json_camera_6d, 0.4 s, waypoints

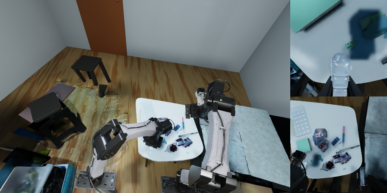R 258 90 692, -2 26 96, 100 8 0, 92. L 45 304 839, -3 65 76, 94 28 -21, 22. Camera 881, 3 -65 -76
{"right": {"position": [0.258, 0.090, 0.692], "rotation": [0.078, -0.962, 0.263, 0.997, 0.081, 0.001], "gripper": 0.092}, "left": {"position": [0.045, 0.304, 0.839], "rotation": [0.346, -0.705, 0.618, 0.938, 0.279, -0.208], "gripper": 0.022}}

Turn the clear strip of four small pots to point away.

{"right": {"position": [0.258, 0.090, 0.692], "rotation": [0.078, -0.962, 0.263, 0.997, 0.081, 0.001], "gripper": 0.092}, "left": {"position": [0.043, 0.316, 0.861], "rotation": [0.139, -0.739, 0.660, 0.989, 0.131, -0.061], "gripper": 0.020}}
